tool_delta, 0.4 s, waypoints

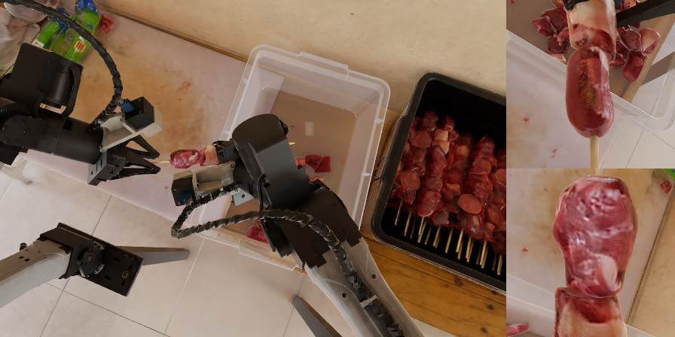R -53 527 159, -54 68 50, -13 -65 75, 30. L -167 520 143, 70 71 -7, 18 -27 -94, 27. Camera 742, 0 97 24, 100 0 0

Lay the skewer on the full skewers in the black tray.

R441505459498491505496 L503503466499513502501
